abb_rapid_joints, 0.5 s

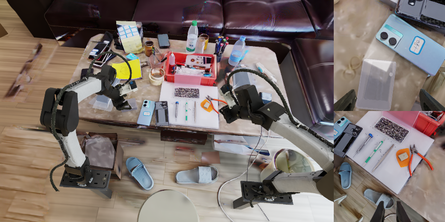R joints 37 75 63 -38 2 2, 289 -187 207, 53 36 -77, 57 -82 0, 17. L joints -9 107 73 -39 24 51, 386 271 82, 21 -45 -87, -90 -44 1, 84. Camera -198 31 944, 53 3 -85, 7 -100 1
T_ROB_R: MoveAbsJ [37.2,75.1,63.0,-38.3,1.8,2.1], vmax, fine, tool0;
T_ROB_R: g_MoveTo 17.3;
T_ROB_L: MoveAbsJ [-8.6,107.0,73.3,-39.1,24.1,51.1], vmax, fine, tool0;
T_ROB_L: g_MoveTo 83.9;

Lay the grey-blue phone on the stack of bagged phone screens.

T_ROB_R: g_MoveTo 16.5;
T_ROB_L: MoveAbsJ [-28.2,98.8,65.5,-30.8,-0.4,-3.5], vmax, fine, tool0;
T_ROB_L: g_MoveTo 84.6;
